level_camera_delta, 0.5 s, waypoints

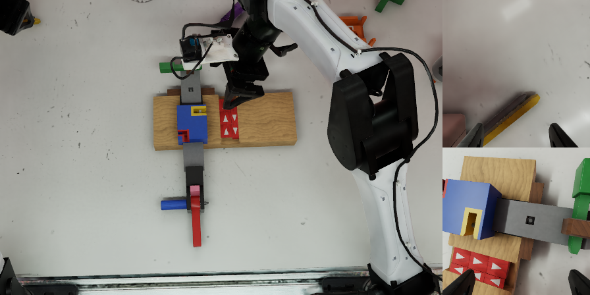R 33 795 380, -40 88 -26, -24 17 96, 92. L -362 811 523, 17 93 32, 87 1 -49, 59. Camera 854, 4 95 31, 100 -4 0

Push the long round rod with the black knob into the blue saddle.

R500500500500500500501 L502522508499501499501
